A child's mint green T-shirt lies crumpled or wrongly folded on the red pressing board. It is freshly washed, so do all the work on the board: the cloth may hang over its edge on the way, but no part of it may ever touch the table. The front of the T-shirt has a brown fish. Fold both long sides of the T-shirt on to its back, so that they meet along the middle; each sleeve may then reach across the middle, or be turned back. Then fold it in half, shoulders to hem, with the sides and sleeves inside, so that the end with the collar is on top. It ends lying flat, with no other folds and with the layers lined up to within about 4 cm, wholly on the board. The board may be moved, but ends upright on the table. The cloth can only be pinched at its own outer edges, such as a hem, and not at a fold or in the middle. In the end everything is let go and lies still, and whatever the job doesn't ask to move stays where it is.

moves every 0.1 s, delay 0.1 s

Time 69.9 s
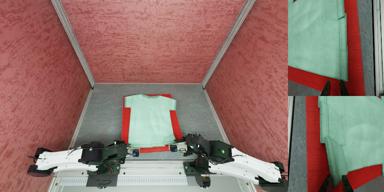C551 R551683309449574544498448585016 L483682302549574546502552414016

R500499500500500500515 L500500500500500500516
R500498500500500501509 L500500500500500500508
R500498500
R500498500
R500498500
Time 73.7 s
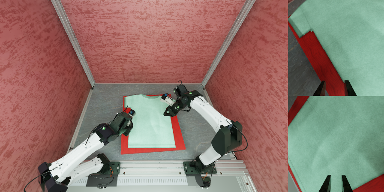C551 R537677357444583501559539571015 L479678339522576561585516450031

R482510531486507506493 L503498536506481490500
R482511531484508506493 L503498536507481490500
R483510529485507506500 L503498534506482491500
R483513528484507506500 L503499535506482491500
R484513526483507506500 L502497536507481491500
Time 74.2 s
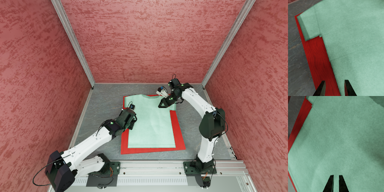C551 R530680372439579497563551559007 L480682349513574566595511469031

R485511525484507505500 L502495535507482491500
R490510514486505504500 L502489528508486491500
R493510509487504503492 L503485526508488491500
R494509507487504503492 L503483525508489492500
R493509510488503503500 L503486525507490493500
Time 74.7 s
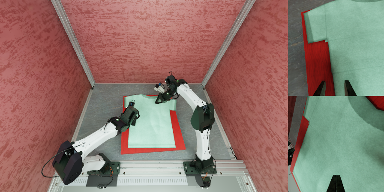C551 R525681382435575493564560548000 L481685357505572569599507485031

R494512508489503503500 L502488523506491494500
R496512504489502502500 L501487520506492495500
R497512501490502502500 L501486519506493495500
R497510503491502502500 L501486518506493495500
R497511503491501502500 L501487517505494495500
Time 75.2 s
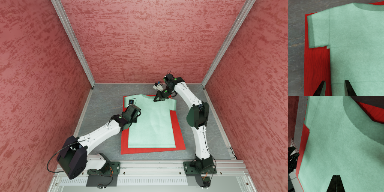C551 R522682387433573492564564543000 L481686361502571570600504493031

R497511504491501502500 L501488517505494496500
R498512502492501501500 L501488515505495496500
R500512497492501501500 L501487513505496497500
R501510495493500500500 L500487512505497497500
R501509496494500501500 L500487511505497497500
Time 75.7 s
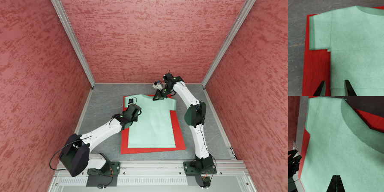C551 R521683389432572491564565540000 L481686363500571571600503497031

R501509496494499501500 L501487511504498497500
R501510497495499501500 L501488510504498498500
R501509497495499500500 L501489509504498498500
R501507498497499500500 L500494505503499499500
R500502498 L500498502
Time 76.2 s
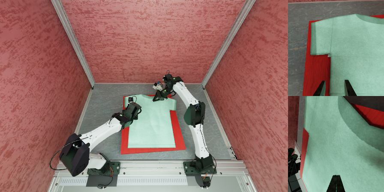C551 R522685388432572487564568536000 L482683365501568573600501499031

hold
R500498500
hold
hold
R500505500 L499508499
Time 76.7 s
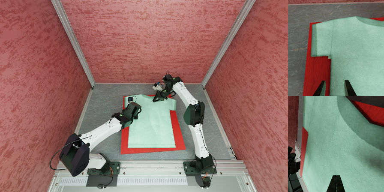C551 R522686388431572486564568537000 L481683365500567574600501499031

R500512500501501500500 L498516500
R500511500 L498516499
R500507501 L496522497497501501500
R499497504506501502500 L497521497
R499499503505502501500 L497521497
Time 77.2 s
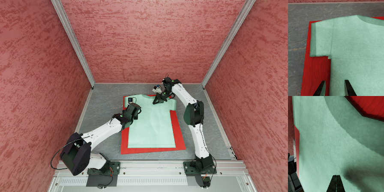C551 R522693388432572485564568535000 L481686366500567575600500500031

R499495502504502501500 L499518496498502501500
R499493503505502501500 L500516496498502501500
R500495501504502500500 L500515497498503501500
R500498501503502500500 L499517496498503501500
R500500501503502499500 L498519495497503501500
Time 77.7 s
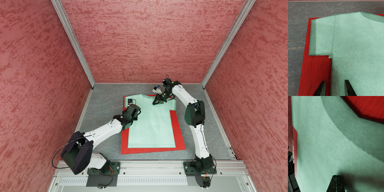C551 R522694387431571486563569536000 L480690367500566575600500501031

R500503501 L499519495497503501500
R500503501 L500515496497503501500
R500503501 L501512495497503501500
R501503501 L501510495497503501500
R501503501502501498500 L501510495497503501500
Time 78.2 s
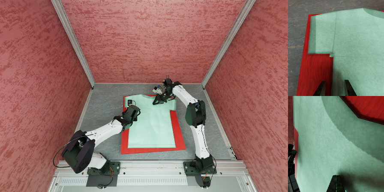C551 R522694388430570487562570536000 L480692367499567575600500501031

R501503502502501497500 L501510495497503501500
R501503501502501497500 L500510494497503501500
R502503502501501497500 L500509495497503501500
R502503502501501497500 L500506496498502501500
R501502501 L500502498
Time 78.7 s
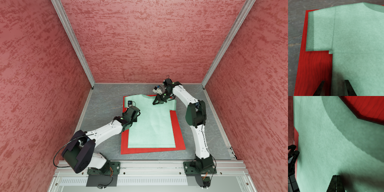C551 R522694388429570487562570535000 L480694366500568573600500499031

R501502501
R501502501
hold
hold
hold
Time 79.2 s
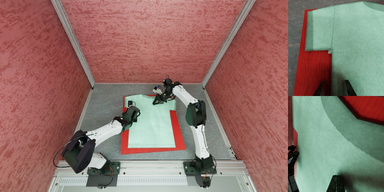C551 R522694388430570488563569536000 L480694366501568573600501498031

hold
R501500501 L500501499500500500468
R501499501 L500502499500500500468
L500503499499501500488
L500502499499500500489
L500502499499500501489
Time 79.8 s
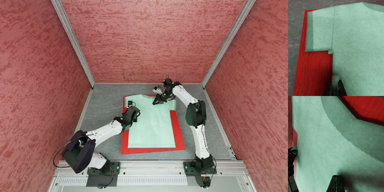C551 R522694388430571488564568536000 L480694366501568573600500498011

L499502499
L499502499
L499502499
L499502499
L499502499
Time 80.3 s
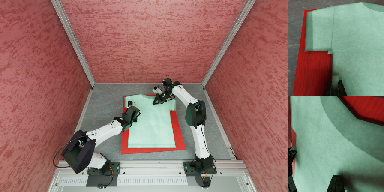C551 R522694388432572489565567536000 L480694366501568573600500498011

L499502499
L499502499
L499502499
L499502499
L499502499
L499502499
L499502499
L499502500
L499501500
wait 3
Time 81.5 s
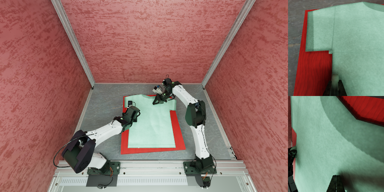C551 R522694388431572488564568536000 L480694366500568573600501499011

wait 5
L503485499
L507470499
L513457500501500503490
L521446503504500503490
L528445505506499507490
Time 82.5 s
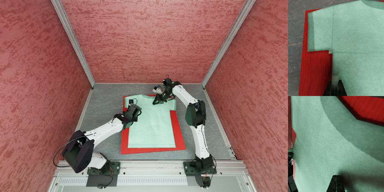C551 R522694388431572488564568536000 L483687364498572570600506496011

L529451504506498511490
L531463503505497516490
L531470502505497519490
L532479502505497520490
L531485501506497521490
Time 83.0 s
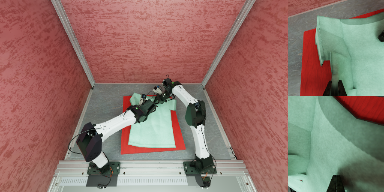C551 R522694388431572488564568536000 L499677365484569570595529493011

L528493501506496518490
L525498500506496514490
L521502500505497509490
L518506499503498506490
L514507499502498503490
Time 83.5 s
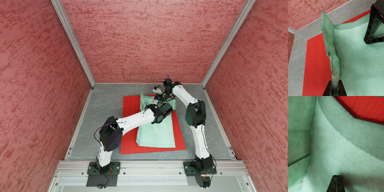C551 R522694388431572488564568536000 L510680365469562572586550494011

L512500502504498501490
L511494503506498498490
L512493503506498497490
L513494503506498497490
L513496504506498497490
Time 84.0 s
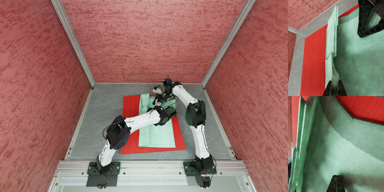C551 R522694388431571488564568536000 L513683365464560571583556495011

L513497504505499497490
L512496503505499496490
L510495503504499495490
L509494502504499494490
L509494502504499493490
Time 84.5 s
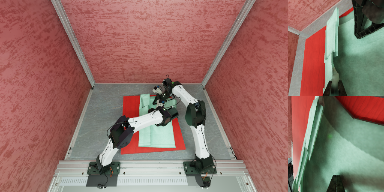C551 R522694388431571488564568536000 L514684365462558572581558495011

L509494502504499493490
L509494503504499493490
L508494503504499494490
L507495503503499495490
L505496502502500497490
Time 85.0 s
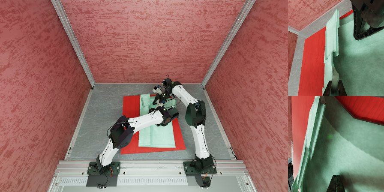C551 R522694388431571488564568536000 L516683365464558573583555497011

L503498501
hold
hold
hold
hold
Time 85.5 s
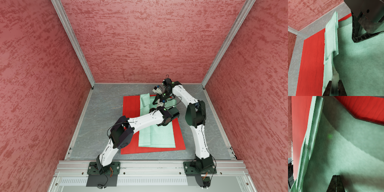C551 R522694388431571488564568536000 L517682365465558573584554498011

R500497499 L499499500500500500514
R500494499 L499499500500500500507
R500491499 L499499500500500501505
R500488500 L499499500500500501515
R499486500 L499499500500500501517
R500486499 L499499500500500500509
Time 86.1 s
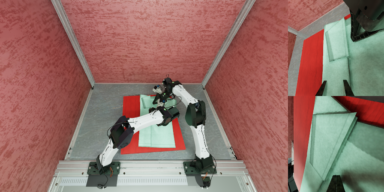C551 R522692389431571489564568537000 L517682366465558574584553498035

R501491498
R501494498
R501496498
R500497498
R500496498
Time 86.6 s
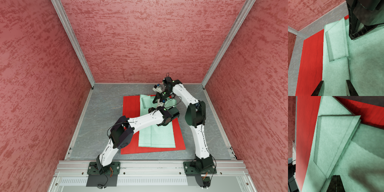C551 R522691388431571489564568537000 L517682366465558574584553498035

R500495499
R500495499
R500496499
hold
hold
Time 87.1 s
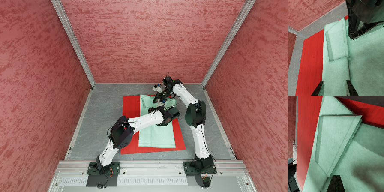C551 R522690388431571489564568536000 L517682366465558574584553498035

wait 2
R508492499 L501492496500500498500
R515484499501501500500 L504485492500500496500
R521480497503503498514 L504478489500500494500
R524476497506505497506 L505473488500500490500
R523476491511508495500 L499474493500499485500
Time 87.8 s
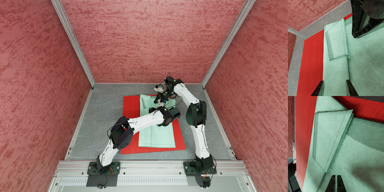C551 R527690387433573488567567533008 L518680364467559574585552497035

R519476489516510493500 L494475498500499481500
R516480490519513491507 L490481504499499477500
R515483497522515490507 L489489510498499475500
R513488500523516489508 L492497516495501475500
R513491500522517489500 L497501517493504475500
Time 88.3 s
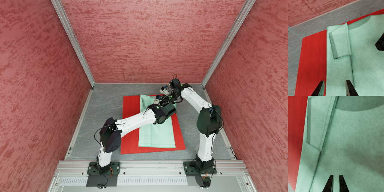C551 R535686378443582507579552534010 L512673364479566572595531498035

R514491502523518489506 L504504516490508476494
R515489502523519489500 L508505515488511476494
R516487502523519489506 L510505515487513476493
R517486502523520490505 L510505514486514477500
R518487501523520490507 L511505513486515477494
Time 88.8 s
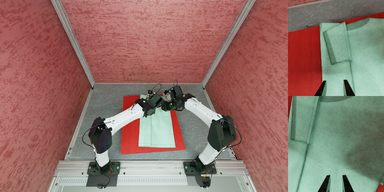C551 R540687372461586533591531528019 L508676371501579562599506490026

R520487500523520490500 L512504512486515477500
R520487500524520490506 L511503511486515477494
R520486500524521490500 L511502510486515476500
R521485500524521490506 L512503511486516476494
R522484500524521491500 L514503512487516476500
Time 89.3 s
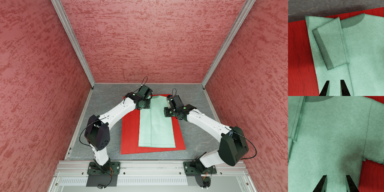C551 R545688365482581555598510517029 L506679376527586544596480481017

R521484501522520493500 L515504514487516476494
R520484502520518494500 L515504514487516476500
R514484505516514497500 L514503514487516476495
R511485507513511500500 L512502512486516476500
R508486507510508502500 L512500506490513482500
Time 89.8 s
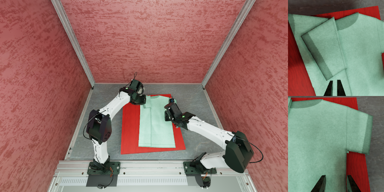C551 R550687364499573569600497504031 L505682383551582525585454476007

R505487506508506503500 L511500503490512483500
R504488504507505503500 L510499501490512484500
R503489504507504503500 L508498505491511483500
R502490503506503503500 L505500504493508487500
R501494502503502502500 L503501502493507488493
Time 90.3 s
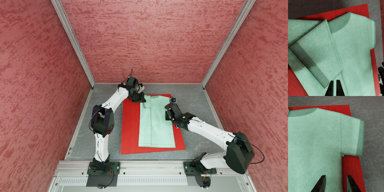C551 R551685365501569573600499500031 L505684386565576511575439474007

R499497501 L506499502493508487493
L506498506492508486500
L503501506492508486500
L502501502493506489500
L504499498495505491500
